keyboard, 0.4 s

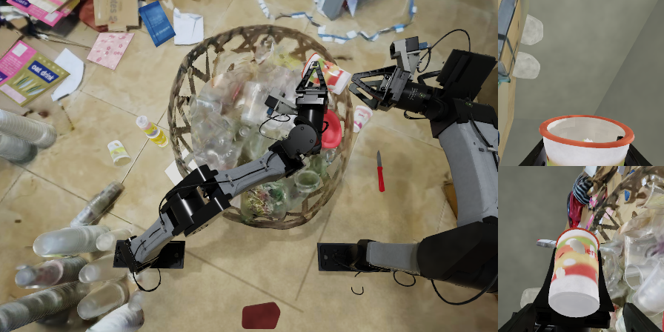R 239 473 316, -89 19 42, 33 90 28, 74. L 154 484 355, 9 -28 96, -34 -91 -23, 59. Camera 964, -1 97 25, 100 1 0

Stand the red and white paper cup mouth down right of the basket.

R> a19 f3 w9 L> f1 x1
